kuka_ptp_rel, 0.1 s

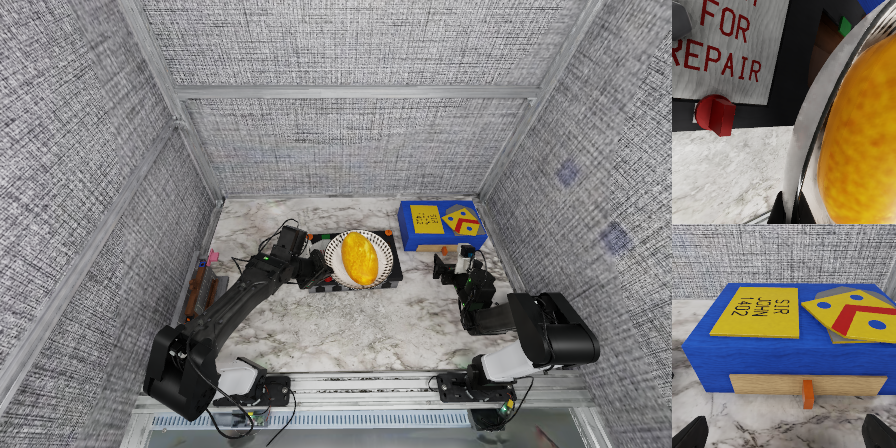R joints 0 89 11 64 -1 0, 353 -303 116, 98 1 -22, 1 -100 0, 93. L joints -25 75 55 -33 27 -57, 269 94 181, 30 -64 -70, 26 -65 71, 6. Camera -133 81 889, 63 -1 -77, -1 -100 0

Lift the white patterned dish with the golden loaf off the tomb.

L: PTP_REL {A1 -0.99, A2 -1.83, A3 -1.45, A4 -0.45, A5 0.24, A6 0.16}
L: GRIP(0.0)
